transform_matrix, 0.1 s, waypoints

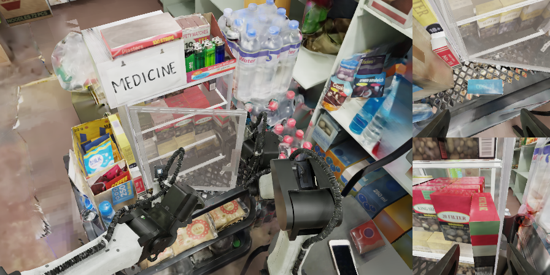R 434 -247 162, 96 28 -7, 28 -96 -1, 54. L 264 -26 131, 71 -12 -70, -18 -98 -1, 80. Camera -127 -4 855, 60 -20 -77, -30 -95 1
right matrix: 0.068 0.281 0.957 0.434 0.007 -0.960 0.281 -0.247 0.998 -0.012 -0.067 0.162; gripper: 0.054
left matrix: 0.684 -0.183 0.706 0.264 -0.137 -0.983 -0.121 -0.026 0.717 -0.014 -0.697 0.131; gripper: 0.080

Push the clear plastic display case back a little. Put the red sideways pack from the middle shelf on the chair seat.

right matrix: 0.064 0.245 0.967 0.427 0.005 -0.969 0.245 -0.251 0.998 -0.011 -0.063 0.166; gripper: 0.049
left matrix: 0.685 -0.183 0.706 0.263 -0.139 -0.983 -0.120 -0.026 0.716 -0.015 -0.698 0.131
